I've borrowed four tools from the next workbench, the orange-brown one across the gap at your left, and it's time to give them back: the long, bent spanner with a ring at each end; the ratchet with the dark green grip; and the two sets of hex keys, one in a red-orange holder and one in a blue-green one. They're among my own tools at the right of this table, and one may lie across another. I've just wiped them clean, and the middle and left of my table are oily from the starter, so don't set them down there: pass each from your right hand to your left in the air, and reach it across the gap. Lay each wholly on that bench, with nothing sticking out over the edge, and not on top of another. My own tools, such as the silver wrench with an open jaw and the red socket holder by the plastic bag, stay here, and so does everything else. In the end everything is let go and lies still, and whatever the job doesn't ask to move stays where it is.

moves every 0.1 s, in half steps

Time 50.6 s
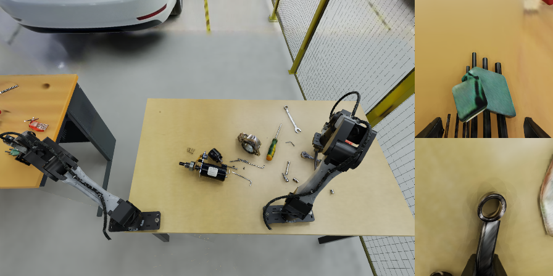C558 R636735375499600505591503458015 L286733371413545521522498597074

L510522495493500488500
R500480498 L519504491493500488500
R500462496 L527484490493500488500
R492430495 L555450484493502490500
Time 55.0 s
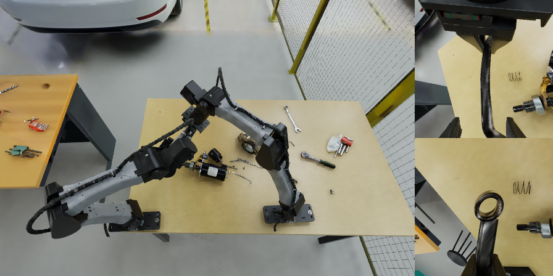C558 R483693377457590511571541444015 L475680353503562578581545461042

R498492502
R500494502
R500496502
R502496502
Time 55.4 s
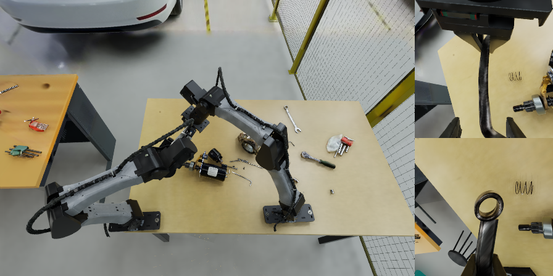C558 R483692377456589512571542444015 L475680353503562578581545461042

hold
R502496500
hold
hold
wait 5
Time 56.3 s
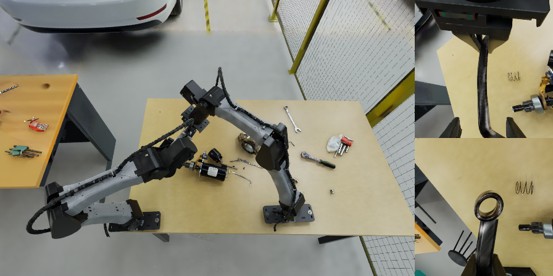C558 R483692377456589512571543444015 L475680353504562578581544461042

hold
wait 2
L497518516500498502500
L494532530500494502500
L493542542500494502495
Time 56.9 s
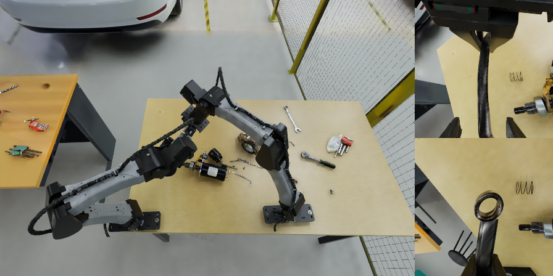C558 R483692377456589512571543444015 L474683356501563578581545462041

L499538544502496500495
L506524538504498498495
L510514533
L510508525
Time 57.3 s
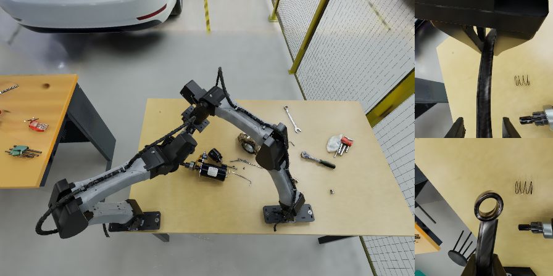C558 R483692377456589512571542444015 L474689361499562578581546464036

L507506518
L503502512
L501500508
L500500504
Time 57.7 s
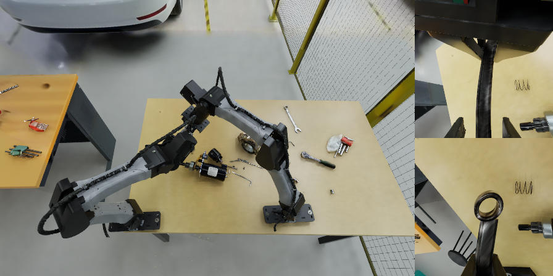C558 R483692377456589512571542444015 L474689363500562579581545464036

hold
hold
hold
L500500502500500500465
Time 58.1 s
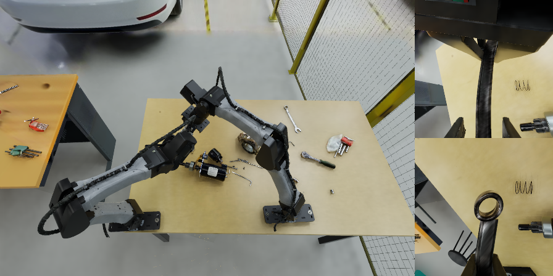C558 R483692377456589512571542444015 L474689363501562579582545464025

L502500502500500500465
L502500502500500500486
L502500500498500500488
L502500500498500500488
L502500500498502500488
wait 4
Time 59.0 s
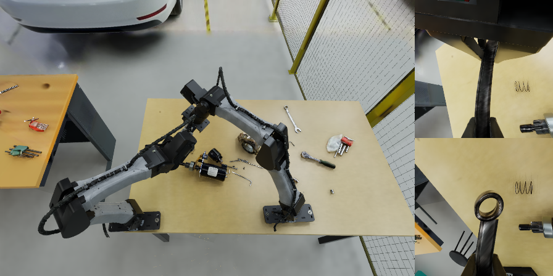C558 R483692377456589512570542443015 L475689363501561579582545464013

R500502500500496500524
R500502500500496500524
R500502500500498500519
R502506500 L500488502506498498490
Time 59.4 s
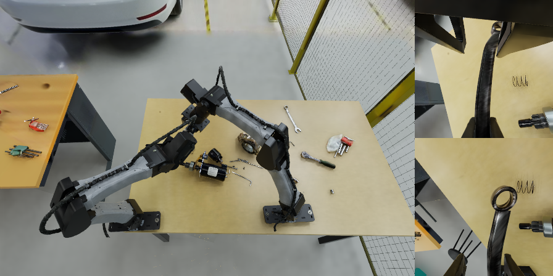C558 R483691377455589512571544445037 L474691363501565576580545461013

R512494503498502500500 L486492495508496497490
R522480503500502502500 L471502484508496497490
R541460515504502506500 L441502456508496497490
R562444528505502508500 L418496437508496497490
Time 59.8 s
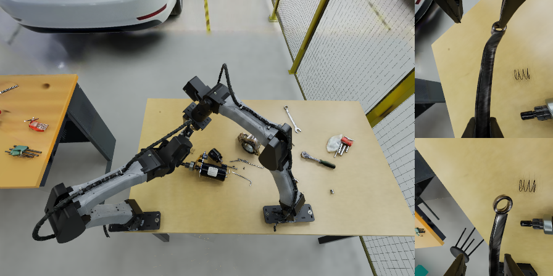C558 R485685378452586514570548446037 L469692358502564577581545461013

R595464544500508502500 L382488440508488495490
R617494552493512491500 L351492450508482497490
R637534527479520483500 L327508473506468496490
R646556497471526476500 L324520487502462498490
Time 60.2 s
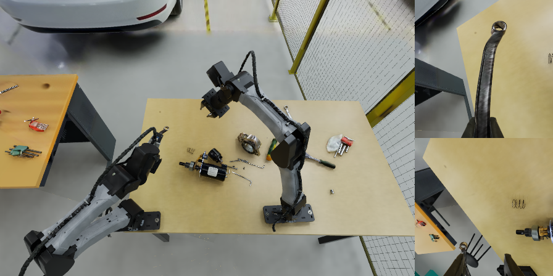C558 R504679387453586519564548440037 L443689352492558581589541479013

R652560468469534478500 L336526501502460494490
R651546462475540482500 L349526512503464492490
R649538462479546487500 L362520523511470489490
R648540470481550487500 L369504536519476487490
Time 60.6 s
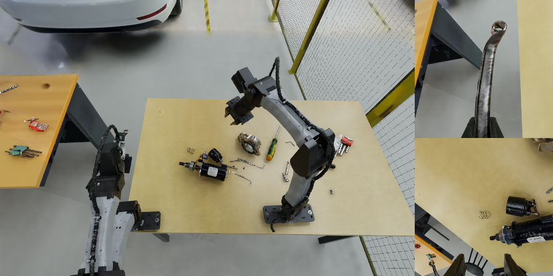C558 R528683381463591517555536424037 L411695349466561571592538512013

R648546472481552487500 L371498546525476488490
R648552470479552485500 L363496549527476490490
R648552468479552485500 L357496547529472492490
R649550464479552485500 L347490542532468496490
